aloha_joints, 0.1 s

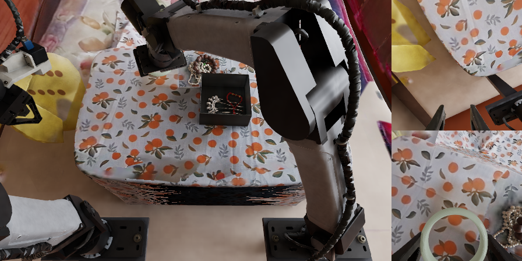R joints 43 127 102 -36 10 21, 419 122 81, 47 21 -86, 35 -94 -3, 74. L joints 36 81 69 -75 9 65, 213 352 161, 14 -9 -99, -49 -87 1, 32. Camera -34 23 565, 47 0 -88, 0 -100 0
[0.630, 1.406, 1.213, -1.317, 0.156, 1.133, 0.34, 0.751, 2.222, 1.788, -0.621, 0.168, 0.358, 0.79]

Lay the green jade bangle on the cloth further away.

[0.629, 1.395, 1.213, -1.327, 0.150, 1.141, 0.33, 0.796, 2.499, 2.197, -0.735, 0.069, 0.085, 0.67]
